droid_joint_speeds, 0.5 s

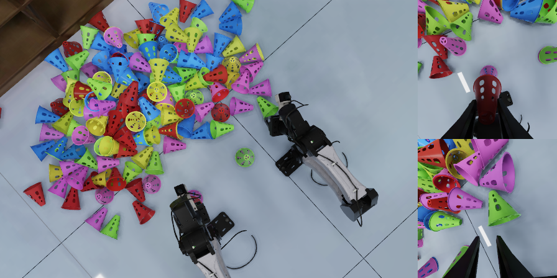R joints -5 31 27 -54 -7 33, 170 -219 84, 53 8 -85, -49 -79 -38, 30. L joints -15 47 58 -85 2 5, 132 194 175, 26 -9 -96, -34 -94 0, 36. Camera 206 40 1499, 4 -3 -100, -67 -74 0

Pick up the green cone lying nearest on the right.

[0.02, 0.01, 0.00, 0.02, 0.01, 0.02, 0.68, -0.01, 0.01, -0.01, 0.02, 0.00, -0.01, 0.73]
